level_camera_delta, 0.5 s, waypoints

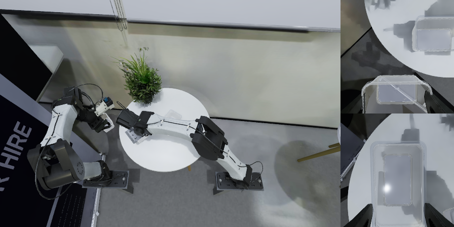R -173 817 353, -24 92 30, 76 -1 65, 71. L -332 764 388, 31 92 25, 65 -1 -76, 77. Camera 886, -2 87 48, 100 2 0

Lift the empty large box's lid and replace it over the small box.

R500465500500500500495 L504494500501500500494
